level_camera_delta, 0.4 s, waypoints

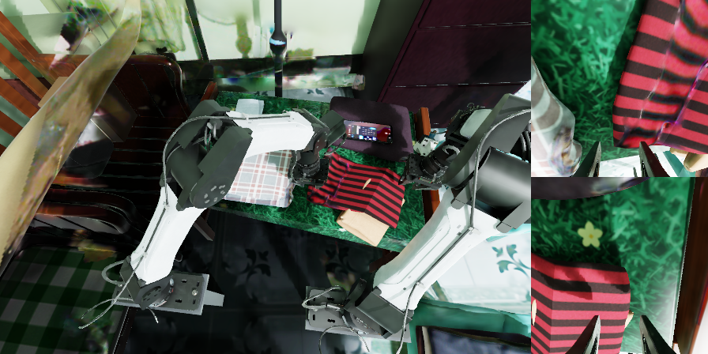R 373 631 319, -14 99 3, 94 14 -32, 37. L 96 632 325, 15 99 -4, 96 -15 -22, 37. Camera 686, -5 87 49, 100 5 0

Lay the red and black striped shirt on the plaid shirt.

R503519503501499500501 L503519499499504501501
